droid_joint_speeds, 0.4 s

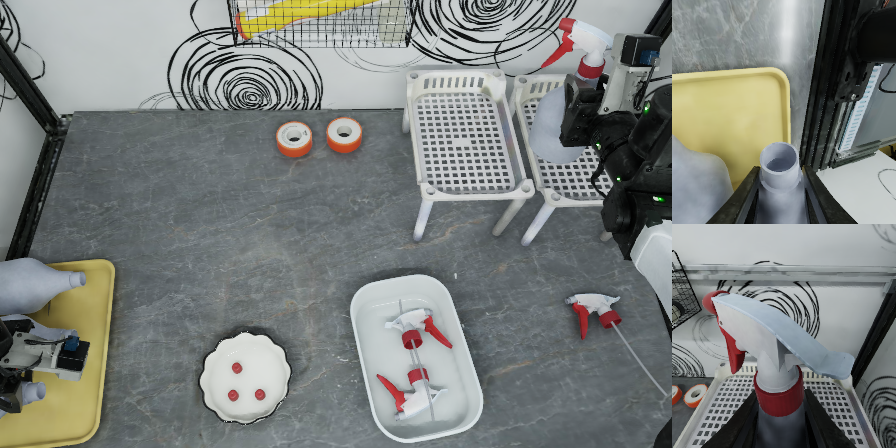R joints -8 93 71 12 -11 -1, 519 -345 326, 99 6 -16, 6 -100 -2, 36. L joints 27 92 68 -84 -9 112, 166 417 123, -35 -1 -94, -94 -6 35, 35. Camera 6 1 845, 50 -1 -87, -2 -100 0

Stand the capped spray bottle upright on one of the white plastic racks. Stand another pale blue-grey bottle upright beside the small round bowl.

[-0.05, 0.54, 0.30, 0.22, 0.25, 0.02, 0.66, 0.00, 0.00, 0.00, 0.00, 0.00, 0.00, 0.69]
